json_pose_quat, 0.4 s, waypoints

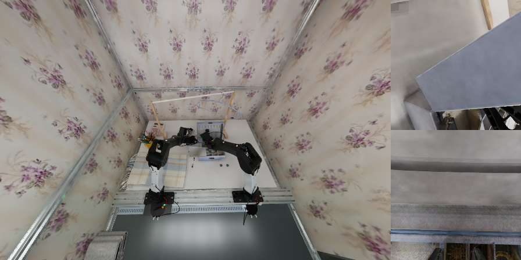R 416 -50 68, 64 3 -77, 5 -100 1, 27. L 420 32 66, 22 -78 -58, -25 -62 74, 0. Camera -124 59 886, 64 -1 -77, -2 -100 0
{"right": {"position": [0.416, -0.050, 0.068], "rotation": [0.005, -0.941, -0.023, -0.339], "gripper": 0.027}, "left": {"position": [0.420, 0.032, 0.066], "rotation": [0.431, 0.886, -0.065, 0.157], "gripper": 0.000}}

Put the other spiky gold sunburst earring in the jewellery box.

{"right": {"position": [0.400, -0.054, 0.093], "rotation": [0.007, -0.942, -0.024, -0.335], "gripper": 0.024}, "left": {"position": [0.417, 0.034, 0.055], "rotation": [0.419, 0.894, -0.058, 0.147]}}
